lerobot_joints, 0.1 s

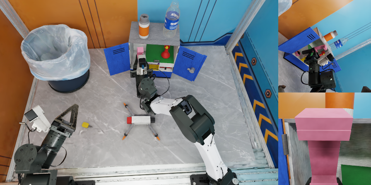R joints 37 135 81 68 34 -8, 541 -13 194, 98 3 21, 4 -100 -1, 26. L joints -1 23 24 3 25 -61, 246 231 295, 90 -43 7, -27 -43 86, 93. Camera 2 18 860, 47 -3 -88, -5 -100 0
{"right_j1.pos": 37.1, "right_j2.pos": 135.0, "right_j3.pos": 81.5, "right_j4.pos": 68.3, "right_j5.pos": 34.2, "right_j6.pos": -7.8, "right_grip.pos": 28, "left_j1.pos": -0.7, "left_j2.pos": 22.7, "left_j3.pos": 23.7, "left_j4.pos": 3.2, "left_j5.pos": 24.9, "left_j6.pos": -61.2, "left_grip.pos": 100}

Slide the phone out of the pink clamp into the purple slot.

{"right_j1.pos": 36.0, "right_j2.pos": 137.6, "right_j3.pos": 83.7, "right_j4.pos": 69.3, "right_j5.pos": 31.5, "right_j6.pos": -7.7, "right_grip.pos": 17, "left_j1.pos": -0.7, "left_j2.pos": 22.7, "left_j3.pos": 23.7, "left_j4.pos": 3.2, "left_j5.pos": 24.9, "left_j6.pos": -61.2, "left_grip.pos": 99}
